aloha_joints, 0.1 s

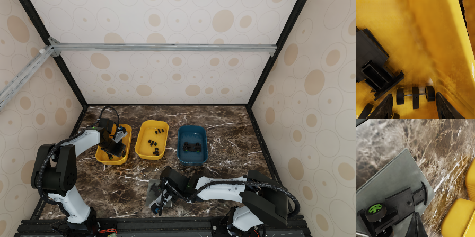R joints 64 85 38 -5 -3 -79, 149 19 47, 22 57 -79, 52 62 59, 0. L joints -4 103 65 -39 9 19, 360 255 32, 21 -18 -96, -41 -91 8, 57. Camera -116 -44 866, 65 -2 -76, -2 -100 2
[-0.063, 1.799, 1.133, -0.682, 0.163, 0.335, 0.62, 1.117, 1.490, 0.657, -0.084, -0.052, -1.385, 0.00]

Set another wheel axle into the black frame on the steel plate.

[-0.063, 1.818, 1.117, -0.665, 0.178, 0.332, 0.62, 1.117, 1.490, 0.657, -0.084, -0.052, -1.385, 0.00]
